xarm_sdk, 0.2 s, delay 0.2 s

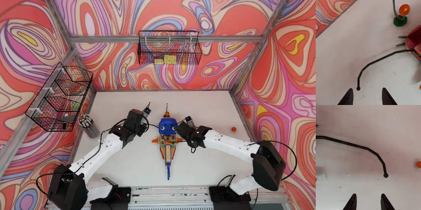R 285 -160 120, 59 -32 -74, 10 -88 46, 32. L 333 164 179, 71 -12 -69, -49 -79 -36, 38. Camera -116 69 891, 63 -1 -78, -1 -100 0
right.set_servo_cartesian([285.1, -160.4, 120.2, 148.2, -29.0, 23.2])
right.set_gripper_position(299)
left.set_servo_cartesian([332.8, 163.8, 178.6, -152.3, -38.8, -49.9])
left.set_gripper_position(355)

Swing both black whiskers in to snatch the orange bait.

right.set_servo_cartesian([272.7, -196.8, 90.5, 111.0, -15.2, 50.9])
right.set_gripper_position(293)
left.set_servo_cartesian([311.9, 224.0, 103.0, -123.3, -26.3, -68.1])
left.set_gripper_position(307)
